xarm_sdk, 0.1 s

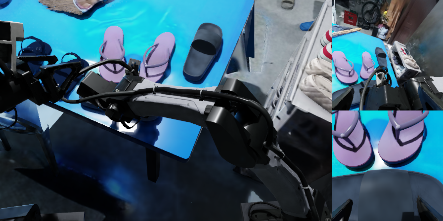R 361 94 54, 65 -7 -75, -24 -96 -12, 92. L 284 204 304, 68 -71 -17, -60 -67 44, 92. Camera -76 36 729, 50 -6 -86, -6 -100 4
right.set_servo_cartesian([361.1, 93.8, 53.6, -171.3, -40.3, -19.5])
right.set_gripper_position(850)
left.set_servo_cartesian([283.9, 204.1, 303.7, 111.1, -61.9, 24.8])
left.set_gripper_position(850)

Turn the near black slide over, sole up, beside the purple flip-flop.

right.set_gripper_position(811)
